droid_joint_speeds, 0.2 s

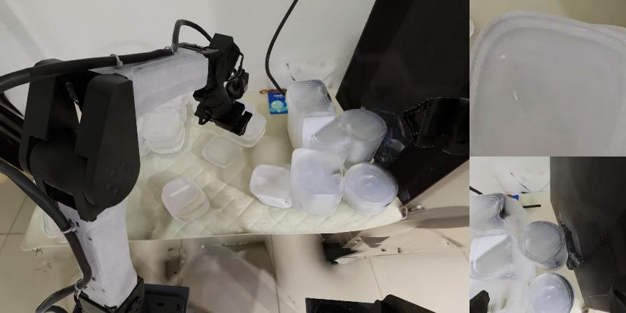R joints -18 53 65 -49 -16 -10, 278 -271 297, 82 2 -58, 2 -100 -2, 92. L joints -19 115 92 -48 3 8, 433 79 89, 29 -14 -95, -45 -89 0, 88. Camera 1 14 568, 57 6 -82, 8 -100 -2

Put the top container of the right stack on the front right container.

[0.00, 0.00, 0.00, 0.00, 0.00, 0.00, 0.00, 0.01, -0.13, 0.14, -0.19, -0.01, -0.02, 0.08]
